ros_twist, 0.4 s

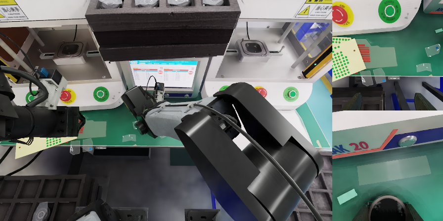R 356 37 20, 61 -9 -79, -17 -99 -2, 46. L 237 259 180, 47 0 -88, 0 -100 0, 66. Camera 55 4 548, 51 0 -86, 1 -100 0

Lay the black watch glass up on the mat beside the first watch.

right_twist: {linear: {x: 0.001, y: 0.000, z: -0.001}, angular: {x: 0.01, y: 0.01, z: 0.00}}
right_gripper: {position: 0.039}
left_twist: {linear: {x: 0.000, y: 0.000, z: 0.000}, angular: {x: 0.00, y: 0.00, z: 0.00}}
left_gripper: {position: 0.066}
